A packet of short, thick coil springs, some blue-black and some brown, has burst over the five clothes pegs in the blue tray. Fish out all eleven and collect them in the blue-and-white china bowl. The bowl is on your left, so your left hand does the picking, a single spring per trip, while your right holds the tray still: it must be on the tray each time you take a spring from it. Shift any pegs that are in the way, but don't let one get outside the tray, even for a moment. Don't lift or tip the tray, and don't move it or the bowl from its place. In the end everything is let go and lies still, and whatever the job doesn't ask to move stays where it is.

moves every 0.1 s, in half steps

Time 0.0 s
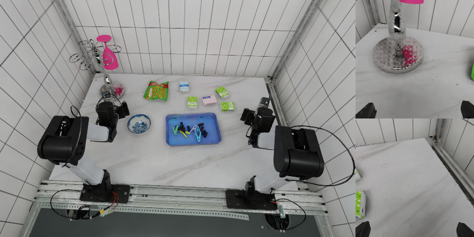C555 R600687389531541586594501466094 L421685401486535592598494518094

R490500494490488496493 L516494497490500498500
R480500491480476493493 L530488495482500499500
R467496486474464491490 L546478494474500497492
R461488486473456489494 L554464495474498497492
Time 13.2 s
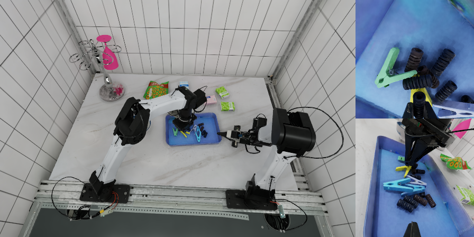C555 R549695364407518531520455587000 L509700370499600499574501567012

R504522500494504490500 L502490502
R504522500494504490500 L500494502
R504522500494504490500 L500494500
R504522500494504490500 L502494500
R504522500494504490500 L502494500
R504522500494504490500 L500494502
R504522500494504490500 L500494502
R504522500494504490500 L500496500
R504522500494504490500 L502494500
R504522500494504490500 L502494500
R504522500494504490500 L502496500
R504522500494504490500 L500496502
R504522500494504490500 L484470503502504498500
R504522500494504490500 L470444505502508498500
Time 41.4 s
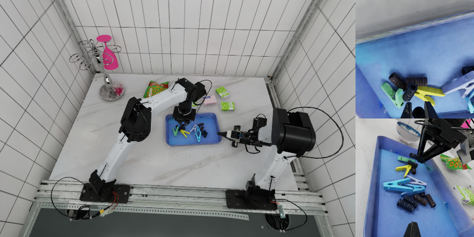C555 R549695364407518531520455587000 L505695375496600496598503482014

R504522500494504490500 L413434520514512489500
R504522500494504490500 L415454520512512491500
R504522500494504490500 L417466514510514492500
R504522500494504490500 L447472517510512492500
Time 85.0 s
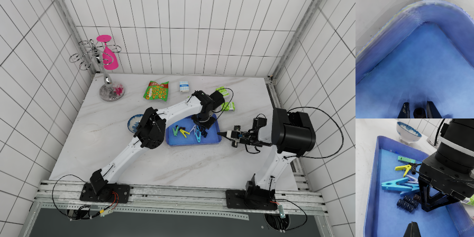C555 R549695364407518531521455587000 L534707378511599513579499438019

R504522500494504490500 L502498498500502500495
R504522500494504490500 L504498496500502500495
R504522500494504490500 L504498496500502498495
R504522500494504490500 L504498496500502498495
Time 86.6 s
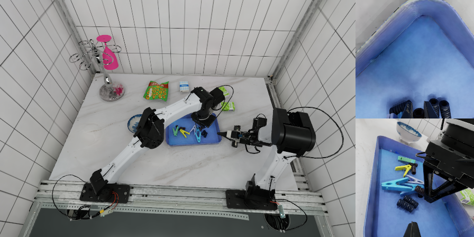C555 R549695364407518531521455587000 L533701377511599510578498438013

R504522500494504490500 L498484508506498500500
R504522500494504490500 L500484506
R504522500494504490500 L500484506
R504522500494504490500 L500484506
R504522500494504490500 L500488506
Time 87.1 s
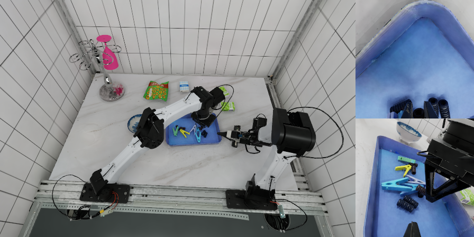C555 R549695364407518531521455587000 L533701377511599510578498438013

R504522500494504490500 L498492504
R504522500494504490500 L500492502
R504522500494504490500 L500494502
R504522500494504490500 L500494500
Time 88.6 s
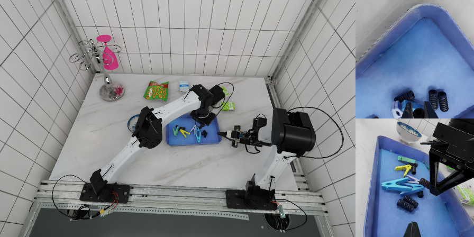C555 R549695364407518531521455587000 L531695377511599512579498439013

R504522500494504490500 L420454498496488502500
R504522500494504490500 L406474502494486504500
R504522500494504490500 L411486514496486500500
R504522500494504490500 L415502516498486500500
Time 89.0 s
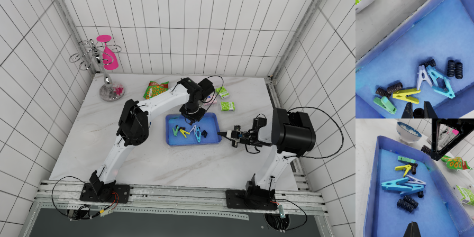C555 R549695364407518531521455587000 L517687376509599511583499444013

R504522500494504490500 L414512508496488500500
R504522500494504490500 L414510508496490500500
R504522500494504490500 L416504510498492498500
R504522500494504490500 L416502510498492498500
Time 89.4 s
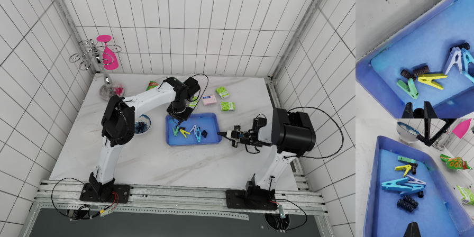C555 R549695364407518531521455587000 L502686376507599511587500451013

R504522500494504490500 L414504506496494498500
R504522500494504490500 L414504504496494500500
R504522500494504490500 L414508502494494500500
R504522500494504490500 L414508500494494500500
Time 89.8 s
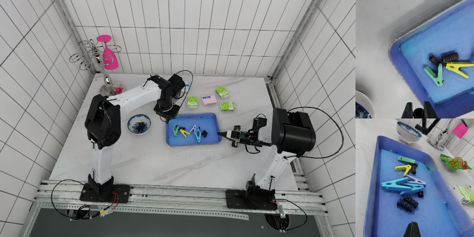C555 R549695364407518531521455587000 L488684377506599512590500457013

R504522500494504490500 L412510498494496500500
R504522500494504490500 L414510496494496500500
R504522500494504490500 L412512494492496500500
R504522500494504490500 L412514494492496500500
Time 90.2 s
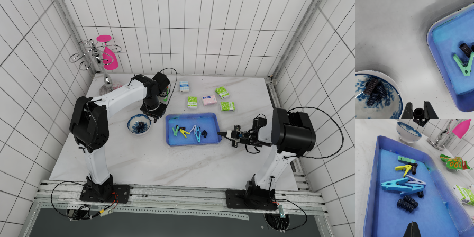C555 R549695364407518531521455587000 L474682377504599512593501462013

R504522500494504490500 L414518492492496500500
R504522500494504490500 L430536491492496500500
R504522500494504490500 L449550490492498500500
R504522500494504490500 L466558494492500498500
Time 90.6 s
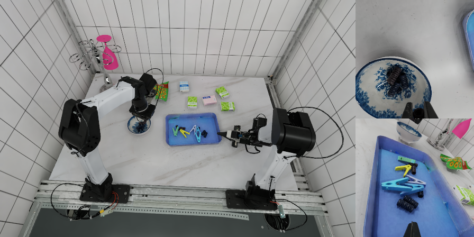C555 R549695364407518531521455587000 L462685376502599511594502467013

R504522500494504490500 L474556495494500498500
R504522500494504490500 L482542499
R504522500494504490500 L490536500496498498500
R504522500494504490500 L496532502
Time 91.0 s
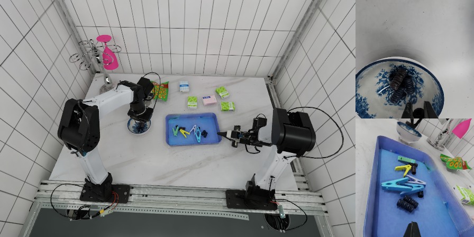C555 R549695364407518531521455587000 L460690376502599510595502468013

R504522500494504490500 L496536500496498498500
R504522500494504490500 L496540494494496498500
R504522500494504490500 L494544492492496498500
R504522500494504490500 L496542494492494498500
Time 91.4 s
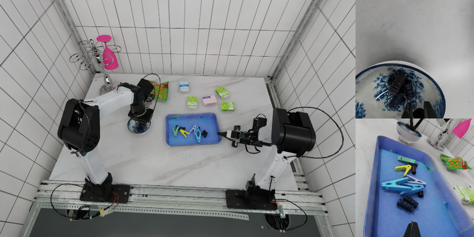C555 R549695364407518531521455587000 L460692376502599511595501468013

R504522500494504490500 L496540494492494498500
R504522500494504490500 L496536494490494500500
R504522500494504490500 L494534492490496500500
R504522500494504490500 L494532490490498500500
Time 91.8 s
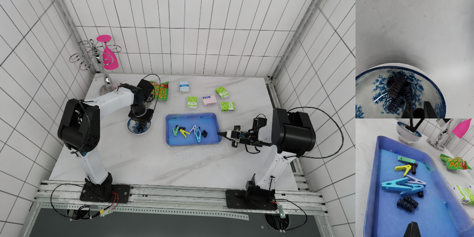C555 R549695364407518531521455587000 L460692377503599512595501470013

R504522500494504490500 L494532490488498501500
R504522500494504490500 L494534490488498501500
R504522500494504490500 L494532490488498501500
R504522500494504490500 L496526490492498500500
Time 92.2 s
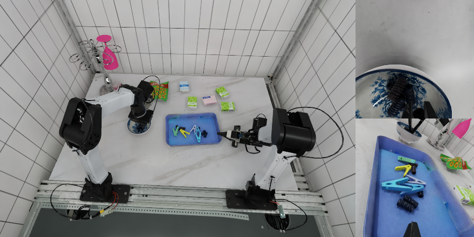C555 R549695364407518531521455587000 L459696376502600509596501471013

R504522500494504490500 L498514494
R504522500494504490500
R504522500494504490500 L502498504
R504522500494504490500
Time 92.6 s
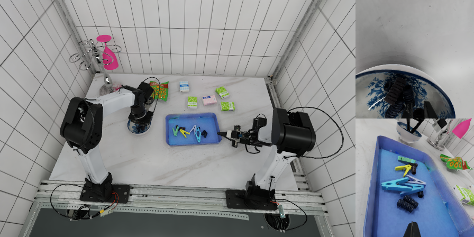C555 R549695364407518531521455587000 L459697375502600508596500471013

R504522500494504490500
R504522500494504490500
R504522500494504490500 L500494502500500500514
R504522500494504490500 L500492502500500500512
R504522500494504490500 L504462500498494500507
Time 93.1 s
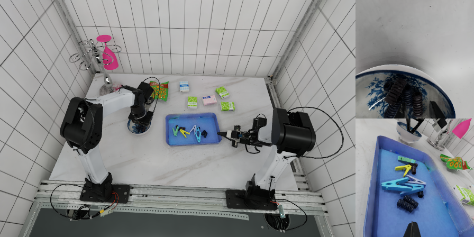C555 R549695364407518531521455587000 L459697375502600508596500471025

R504522500494504490500 L506434500496490500500
R504522500494504490500 L540418494496484500500
R504522500494504490500 L567420481494482500500
R504522500494504490500 L584456464490482502500
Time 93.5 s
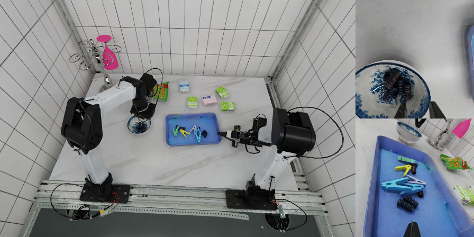C555 R549695364407518531521455587000 L466685377504599510598498478025

R504522500494504490500 L588492454486484505500
R504522500494504490500 L572516459486482507500
R504522500494504490500 L568526467488480507506
R504522500494504490500 L573524477494480504506
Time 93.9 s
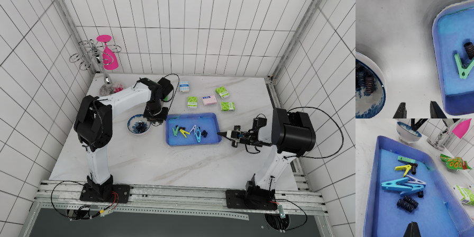C555 R549695364407518531521455587000 L479688371502600503599499485028

R504522500494504490500 L573524483496482502500
R504522500494504490500 L567524485498482502500
R504522500494504490500 L558522489498484502500
R504522500494504490500 L552516494500486500500
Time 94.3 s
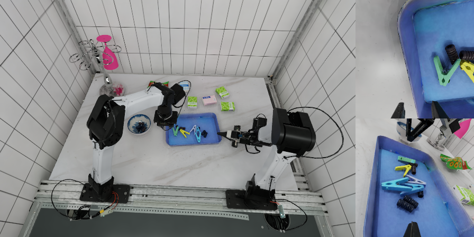C555 R549695364407518531521455587000 L488693369500600500600500492030

R504522500494504490500 L546512496500488500500
R504522500494504490500 L536506496500492500500
R504522500494504490500 L530506495500492500500
R504522500494504490500 L526504495500494500500
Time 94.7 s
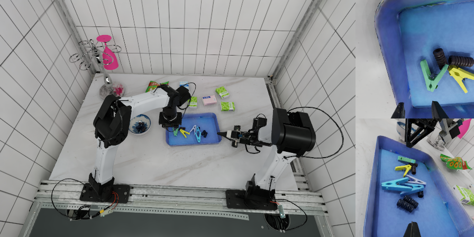C555 R549695364407518531521455587000 L493695368500600499600500497030

R504522500494504490500 L524504493500494500500
R504522500494504490500 L526504495500494500500
R504522500494504490500 L526504495
R504522500494504490500 L528506495500496502500
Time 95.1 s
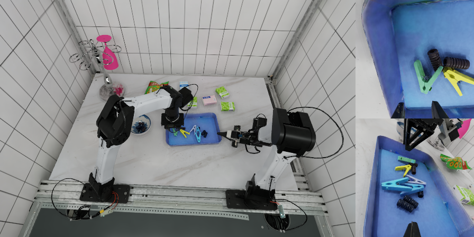C555 R549695364407518531521455587000 L496697368500600499600500501030

R504522500494504490500 L522502495
R504522500494504490500 L516500495
R504522500494504490500 L508496496
R504522500494504490500 L506496496
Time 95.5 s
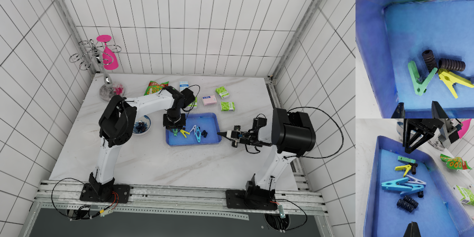C555 R549695364407518531521455587000 L497697368500600499600500502030

R504522500494504490500 L506496496
R504522500494504490500 L506496496
R504522500494504490500 L506496496
R504522500494504490500 L502498496
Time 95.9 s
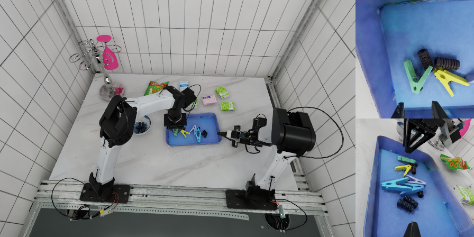C555 R549695364407518531521455587000 L498697367500600499600500502030

R504522500494504490500 L498500496
R504522500494504490500 L496502498
R504522500494504490500 L496502500
R504522500494504490500
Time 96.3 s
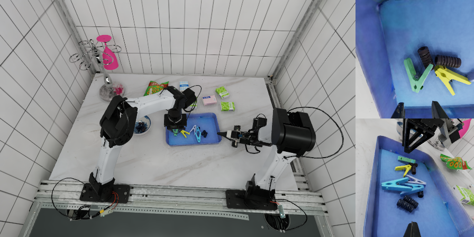C555 R549695364407518531521455587000 L498697367500600499600501501030

R504522500494504490500
R504522500494504490500
R504522500494504490500 L498514502500504500500
R504522500494504490500 L500524500498506500500
R504522500494504490500 L500526500498508500500
R504522500494504490500 L500532500498506500500
R504522500494504490500 L498532498
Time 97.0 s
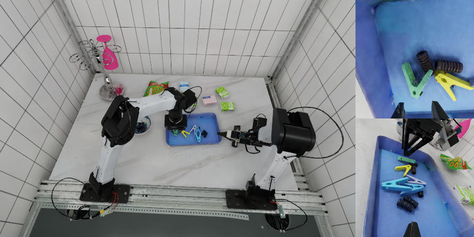C555 R549695364407518531521455587000 L499699367499600499600501500030

R504522500494504490500 L498532498
R504522500494504490500 L498530496
R504522500494504490500 L498530498
R504522500494504490500 L496530498
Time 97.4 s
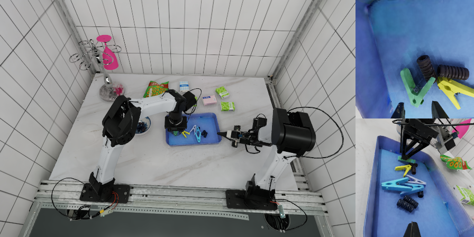C555 R549695364407518531521455587000 L499702367499600498600501500030

R504522500494504490500 L498528498
R504522500494504490500 L498522498
R504522500494504490500 L498516498
R504522500494504490500 L496512496
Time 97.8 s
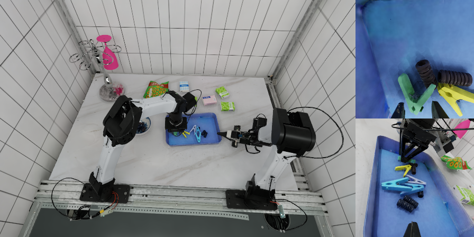C555 R549695364407518531521455587000 L499704367499600499600501500030

R504522500494504490500 L496512496
R504522500494504490500 L494512494
R504522500494504490500 L496510496
R504522500494504490500 L496508496
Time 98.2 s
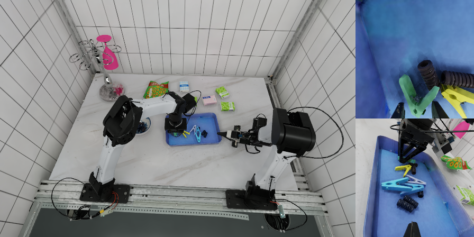C555 R549695364407518531521455587000 L498705367499600498600501499030

R504522500494504490500
R504522500494504490500
R504522500494504490500
R504522500494504490500
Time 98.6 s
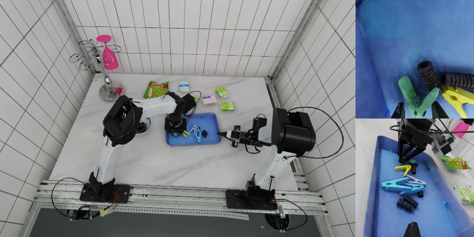C555 R549695364407518531521455587000 L498706367499600498600501498030

R504522500494504490500
R504522500494504490500
R504522500494504490500 L500498498500500500495
R504522500494504490500 L500498498500500500495
R504522500494504490500 L500498498500500500495
R504522500494504490500 L500498500500500498495
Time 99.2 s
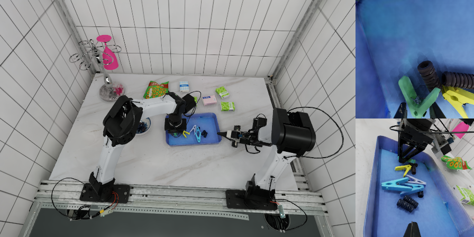C555 R549695364407518531521455587000 L498706367499600498600501498024

R504522500494504490500 L500498500500500498495
R504522500494504490500 L502498500500500498495
R504522500494504490500 L504496502502500498495
R504522500494504490500 L502496502502500500495
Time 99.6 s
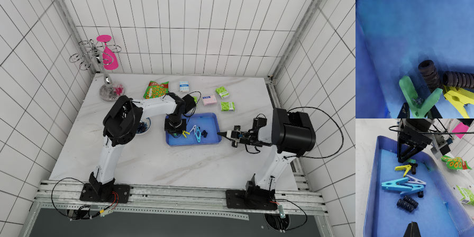C555 R549695364407518531521455587000 L498706366499600498600501498020

R504522500494504490500 L502496502502500500495
R504522500494504490500 L502496502502500500495
R504522500494504490500 L500492504502500500508
R504522500494504490500 L500486504
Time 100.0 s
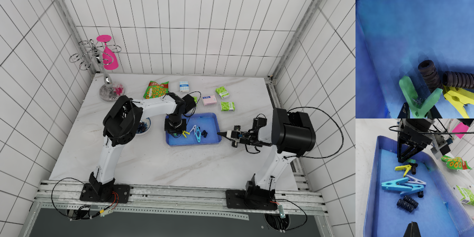C555 R549695364407518531521455587000 L498706366499600498600501498019

R504522500494504490500 L500482502502496500500
R504522500494504490500 L500478500502494500500
R504522500494504490500 L500476498502482500500
R504522500494504490500 L500474496502470500500
R504522500494504490500 L500474492502458498500
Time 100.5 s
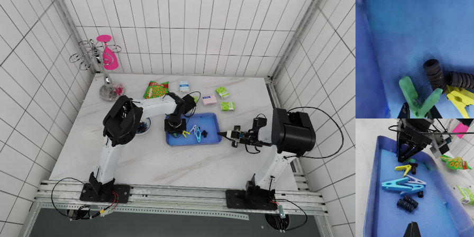C555 R549695364407518531521455587000 L498706366498600497600502505019

R504522500494504490500 L502474490502450498500
R504522500494504490500 L501474486502446498500
R504522500494504490500 L499480482502444500500
R504522500494504490500 L497488480500446500500
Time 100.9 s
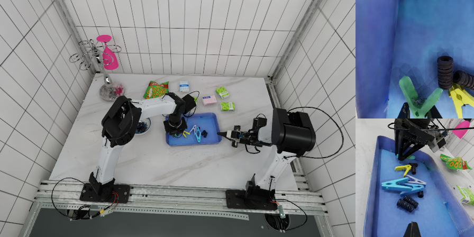C555 R549695364407518531521455587000 L498705365499600497596502528019

R504522500494504490500 L497492482502450500500
R504522500494504490500 L499494486502456498500
R504522500494504490500 L502494490504460498500
R504522500494504490500 L506490496504472498500
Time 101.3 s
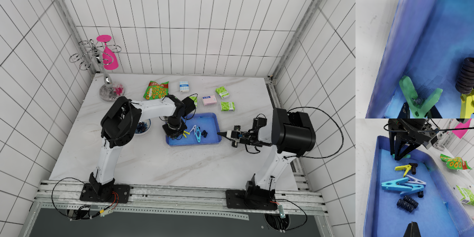C555 R549695364407518531521455587000 L497706363498600497588503547019

R504522500494504490500 L504488498504482498500
R504522500494504490500 L504486498502490498514
R504522500494504490500 L504486498502494498508
R504522500494504490500 L504456498
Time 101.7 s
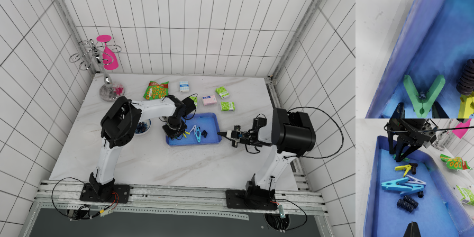C555 R549695364407518531521455587000 L498706363499600497586503551029

R504522500494504490500 L504426498
R504522500494504490500 L503416522502502498500
R504522500494504490500 L502418546504510498500
R504522500494504490500 L496444538500510500500
